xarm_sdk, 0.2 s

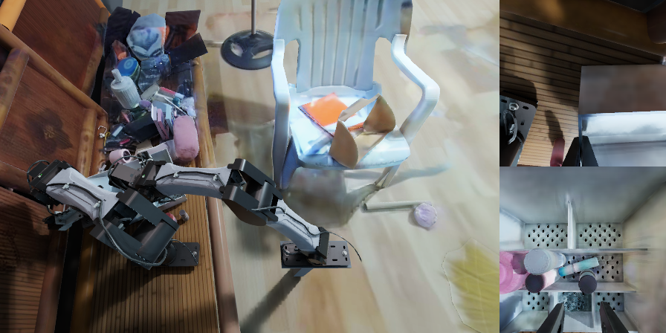R 191 263 88, 43 23 -87, 43 -90 -2, 34. L 89 383 126, 5 2 -100, 91 42 6, 3. Camera -170 -28 856, 50 0 -87, 0 -100 0
right.set_servo_cartesian([190.9, 262.5, 87.9, -178.5, -28.9, 24.7])
right.set_gripper_position(318)
left.set_servo_cartesian([88.6, 382.6, 126.1, 176.7, 0.0, 115.0])
left.set_gripper_position(26)

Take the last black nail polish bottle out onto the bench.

right.set_servo_cartesian([204.2, 266.1, 69.3, -179.9, -29.8, 24.4])
right.set_gripper_position(324)
left.set_servo_cartesian([88.8, 382.9, 126.1, 176.6, 0.0, 115.0])
left.set_gripper_position(0)
